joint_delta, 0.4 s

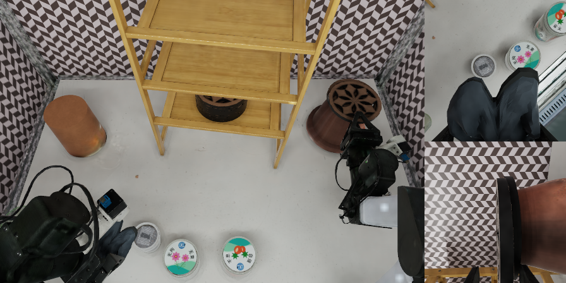R joints -8 103 31 72 -1 90, 451 -365 170, 99 -13 -2, -2 -1 -100, 37. L joints -48 51 73 -86 -3 -5, 119 190 264, 31 -29 -91, -68 -74 1, 73. Camera 2 -8 830, 51 1 -86, 1 -100 -1

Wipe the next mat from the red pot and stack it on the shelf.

R501495501488501503463 L500500500500500500459
